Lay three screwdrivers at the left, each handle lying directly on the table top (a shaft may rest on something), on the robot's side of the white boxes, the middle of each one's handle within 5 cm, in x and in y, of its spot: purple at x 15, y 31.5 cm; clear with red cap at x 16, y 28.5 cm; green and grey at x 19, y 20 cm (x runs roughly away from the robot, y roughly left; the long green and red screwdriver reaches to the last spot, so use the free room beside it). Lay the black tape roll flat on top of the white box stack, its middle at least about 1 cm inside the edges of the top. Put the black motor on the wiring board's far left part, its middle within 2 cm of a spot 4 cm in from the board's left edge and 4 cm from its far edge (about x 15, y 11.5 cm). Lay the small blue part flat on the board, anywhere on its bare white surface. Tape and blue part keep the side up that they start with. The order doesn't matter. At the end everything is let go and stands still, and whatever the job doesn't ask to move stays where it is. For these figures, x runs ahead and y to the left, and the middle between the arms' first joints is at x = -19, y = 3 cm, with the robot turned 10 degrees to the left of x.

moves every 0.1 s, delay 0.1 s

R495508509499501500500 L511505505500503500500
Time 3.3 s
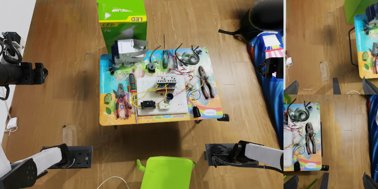C570 R616641326497588547600501505092 L410639317499588548600500502092

R490517518499503500500 L522510509500506500500
R485526525498504501491 L531515514500508500500
R485530526496507501491 L533515515500507500500
R485530526496508501500 L534515515500507501500
R490520518497508501500 L522511510500504501500
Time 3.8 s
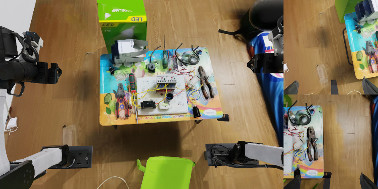C570 R610649335496588547600501506084 L421644321505588547600499490092

R491521517497508501494 L522513511499504501494
R489521522499508500494 L526514514500505501494
R485528527498508500500 L533517516500507500500
R490524518497508500500 L523514511499504500500
R491523518497508500494 L523514511499504501500
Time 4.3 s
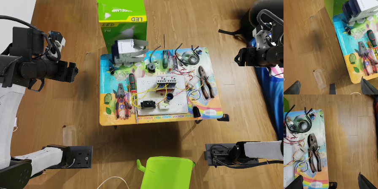C570 R604658345498589545600501501078 L434650326510588546598499479087

R489522522498508500494 L528514514500506501500
R485527527498508501500 L534518516500508501500
R489521520498507501500 L524515511499505501500
R489519520499507500494 L524514511499505501494
R488518524500508500494 L528513514501506500494
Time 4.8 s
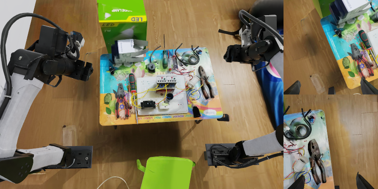C570 R599668354501591541600502495071 L445655331514589544595500470085

R484523530499508500500 L535517516500508500500
R489515524500507500500 L525514511499506501500
R488510526502507500494 L525514511499506501500
R486508531503507500494 L529512514501507500500
R483514536503507501500 L536513517502509500500
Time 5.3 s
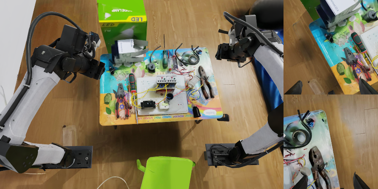C570 R594679362503593537599501490063 L456662336518589541592500461082

R487513526502506501500 L528508513502507500500
R488513526501507500493 L529506514502507500495
R486511531502507500493 L533503518503508499495
R482516536502507500500 L539506521503510499500
R487514525501506500500 L530503516503509499500
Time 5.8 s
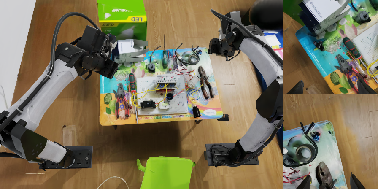C570 R588688373505593536599501485055 L468669341521590537588500452077

R487514525502507500494 L531503516503509499500
R486512529503507500494 L536501518504511498500
R483516534502507500500 L543505520504512498500
R487514524501506500500 L533504514503510498500
R491511518501506500500 L533505514503510498494
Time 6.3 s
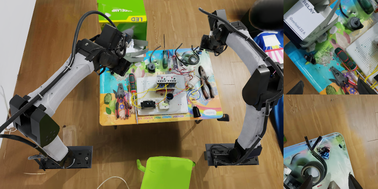C570 R583697383506594534598500480050 L480675346524591535582501443077

R492505516502506500500 L536504517503511497494
R491505520503505500500 L543508520503513497500
R492505514502504500500 L533506513502511498500
R495503508501503500500 L533508513502511498500
R497498505501503500500 L536508516503511498500
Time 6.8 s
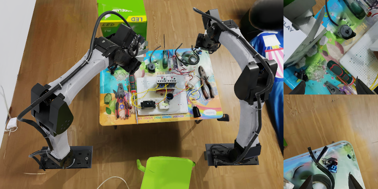C570 R580702388507594533597501477050 L491682352527591532576500435072

R497495506502503500500 L541513518503513498500
R497496506502502500500 L532511512502511498500
R498498504 L530511511502511498495
R498500502 L529507513503510497495
R499499502 L530509512503510497500
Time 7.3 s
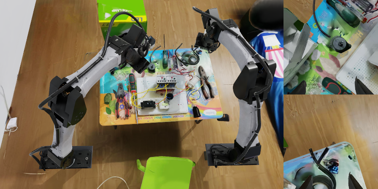C570 R580701389507594534597501476050 L501689357530591529569500427069

L528511509502510497500
L525508508502509497500
L522503508502508497500
L519501507502507497500
L517501505502506498500
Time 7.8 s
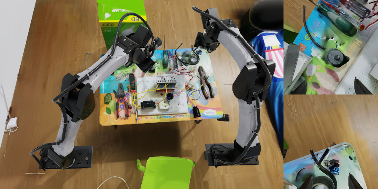C570 R579701389508594534597501475050 L508694360533591526563500422068

L515502503501506498500
L515503502501506499500
L515503502501505499500
L514503501501505499500
L512501500501504498500
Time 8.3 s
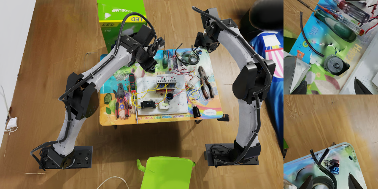C570 R579701389508594534597501475050 L511696362534590526560500420068

L509499500501504498500
L508498500501504498500
L508498500501503498500
L508498500501503498500
L508498500501503499500
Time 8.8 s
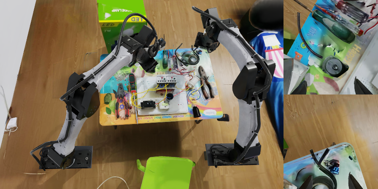C570 R579701389508594534597501475050 L512697362535590525559500419068

L507498501
L506498500
L502499499
L501500500
hold
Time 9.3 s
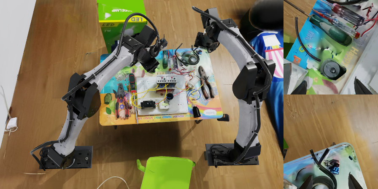C570 R579701389508594534597501475050 L514696362536590525557500418068

hold
hold
hold
hold
hold
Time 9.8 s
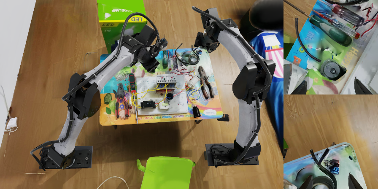C570 R579701389508594534597501475050 L514696362536590525557500418068

R501509500500500500495 L501509498
R502516501500500500495 L502517497499500500500
R502517499 L501518496
R504523494496500499500 L499523495
R504524494497500499500 L499524496
R504524494497500499500 L498526496
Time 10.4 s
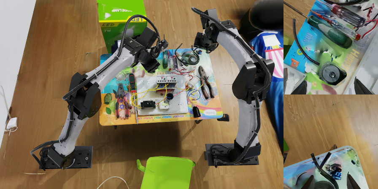C570 R579703391507593537597502475045 L515699362537589526557501418068

R504521493496500499500 L497523495497500502500
R504518494497500499500 L497520495
R504517495 L498518496
R504518494 L498519496
R504518494 L497520495
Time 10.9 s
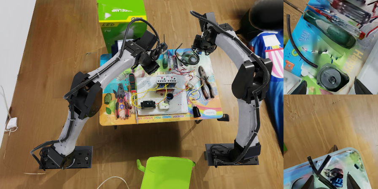C570 R579707391507593536597502475045 L515704362537589526557500418068

R504518494497500499500 L497521495
R504517494497500499500 L497518495
R504514493497500499500 L497514495
R504512493 L497511495
R504511494 L498510496
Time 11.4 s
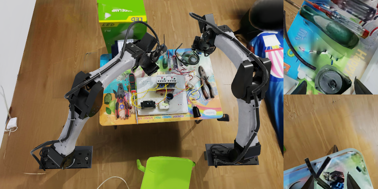C570 R579710391508593536597502475045 L515707362537589525557500418068

R504510494 L498509496
R504510494 L498509496
R503507495 L498508496
R502503498 L499504498
hold
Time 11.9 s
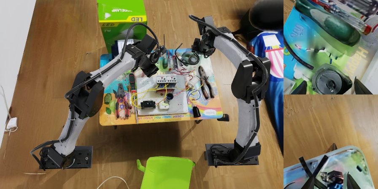C570 R579712389508594534597501475045 L514709361536590524557500418068

hold
hold
hold
hold
R500499500500500500471 L500500500500499499460
R500499500500500500471 L500500500500499499460
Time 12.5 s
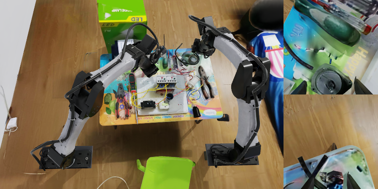C570 R579712389508594534597500475039 L515710361536590524556500417062

R500499501500501500485 L499500499500499500471
R500499501500500500485 L498500499499499501471
R500499501501500500485 L498500499499500501471
R499485503503500501490 L499486500502500499490
R499472504506500502490 L500472502504499497490
R499460506508501502490 L501462502506499496490
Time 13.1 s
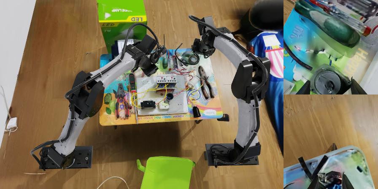C570 R579712389508594534597501475032 L515710361537590525556500417057

R498449507511500503490 L503450505508500494490
R498451507510500503490 L503451506508500494490
R499458505509500502490 L504453507508500494490
R499471504506500502490 L504460506507500495490
R499478502505500501490 L503466505506500496490
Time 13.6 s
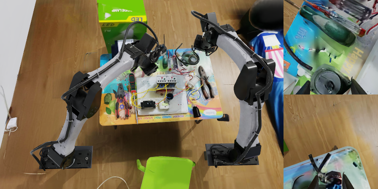C570 R579705390507592539597503475032 L515706361538589526557500418057

R499478502505500501490 L503466505506500496490
R499478502504500501490 L503466505506500496490
R500479503504501501490 L503469505505500496490
R500484502503501501490 L502477504504500497490
R500491502 L502488503
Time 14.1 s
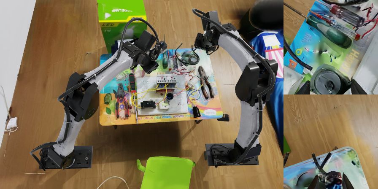C570 R579701391506591541597505475032 L515699362540587529557501418057

R500496501 L501496503
R500498501 L501497503
R500498502 L501498503
R500498502 L501499502
R500498503
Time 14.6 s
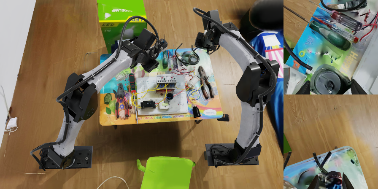C570 R579700390506591541597505475032 L516697362541586531557502418057

R500499502
L500502501
hold
L500502500
R500502500 L499504499
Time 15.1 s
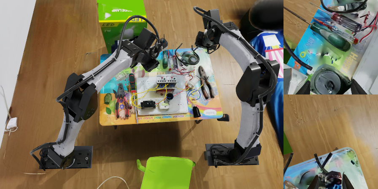C570 R579699391506590542597505475032 L516696363542585531557502418057

L499504499
R497501488 L497504496499504501490
R494499477499501500490 L494504493499508502490
R493497463498502499490 L492504489499513502490
R488493457498502500490 L490504487499516502490
R487494457 L487503486499516502490
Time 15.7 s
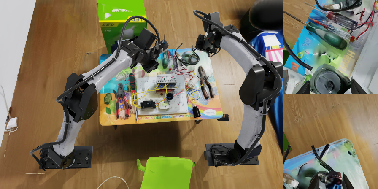C570 R578698384507591541596505473032 L516697361543586527551502414057

R489496457499503500490 L486500486499517502490
R491499455498504499490 L486497486500518501490
R491500455497504499490 L488497486500518501490
R490500455497503500490 L488498485500519501490
R491501453497504499490 L489499484500519501490
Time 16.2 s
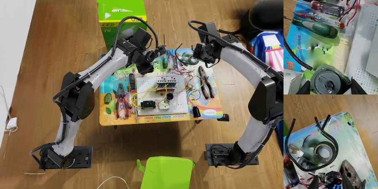C570 R573694368508591541596505471032 L512698357545588517533502406057

R492502452497504499490 L489499484500519501490
R491504453497504499490 L490499483500519500490
R491506452496504499490 L490499483500519500490
R491507453496504498490 L491499483499519500490
R489509454496504498490 L492500482499519500490
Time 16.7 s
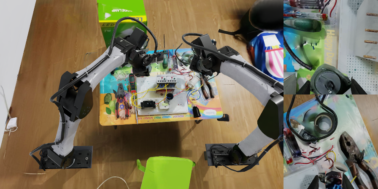C570 R568691351509592539595505468032 L509698352545589507512501401057

R488511454497505499490 L494500484500519499490
R489513455497505499490 L495499486501519499490
R490513454497505498490 L495500486500519499490
R489513455497505498490 L496500487501519499490
R490513456497506498490 L498501490501518498490
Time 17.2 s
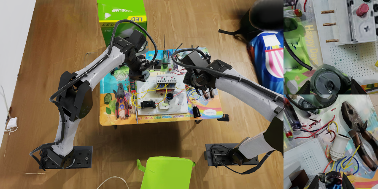C570 R560692334509593536594504466032 L506699345542590495490499400057

R490518458497506498490 L498504492501516498490
R490522459497506498490 L499508492500514498490
R491523461497506497490 L499511492499512499490
R498519472497505497490 L499511493498509499490
R501521479498505497490 L499516495497506499490
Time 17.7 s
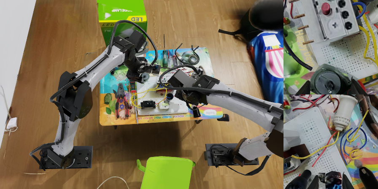C570 R552695319509593534593505462032 L506699342542590491474502403057

R504526482498504496490 L499521495497504500490
R503528481497503496490 L498525493496503500490
R503527484497502496490 L498528493495502501490
R505525488497501495490 L496526491494502501490
R507526489496501494490 L497523492495502501490
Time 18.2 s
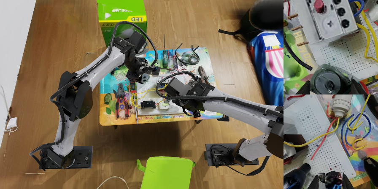C570 R549699315509593534591506459032 L506700342542590491471504404057

R508527491496500494490 L497523492495502501490
R509528491497500494490 L497521492495501501490
R509528491497499494490 L497520493495501501490
R509527490496499493490 L497519492495501501490
R509526491496499493490 L498516494495501501490
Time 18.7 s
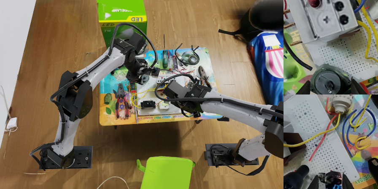C570 R549702314509594534590507458032 L505702342542590490471503404057

R509524491497499494490 L499513496496501500490
R510521491497499494490 L499509498
R510519491497499494490 L499503499
R509518492497499494490
R510518492497499494490
